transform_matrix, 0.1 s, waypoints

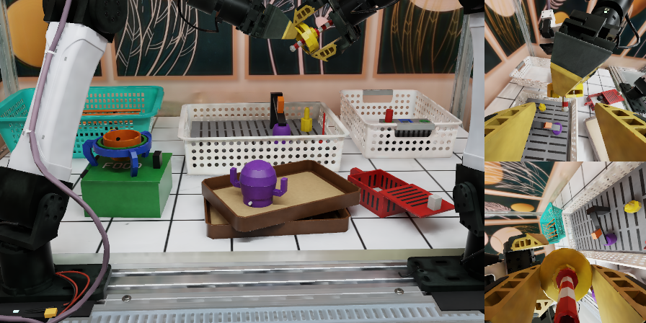R 421 -117 262, 36 74 -56, -18 -54 -82, 61. L 418 -72 274, 7 -91 -41, -99 -12 8, 77. Camera -572 51 403, 93 -4 -37, -4 -100 0
right matrix: 0.914 -0.183 0.363 0.421 -0.402 -0.537 0.742 -0.117 0.059 -0.823 -0.564 0.262; gripper: 0.061
left matrix: 0.122 -0.990 0.075 0.418 -0.395 -0.117 -0.911 -0.072 0.911 0.082 -0.405 0.274; gripper: 0.077

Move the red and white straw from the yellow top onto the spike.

right matrix: 0.909 -0.200 0.364 0.421 -0.413 -0.533 0.739 -0.117 0.046 -0.822 -0.567 0.261; gripper: 0.049
left matrix: 0.118 -0.990 0.072 0.420 -0.396 -0.113 -0.911 -0.091 0.910 0.079 -0.406 0.268; gripper: 0.078
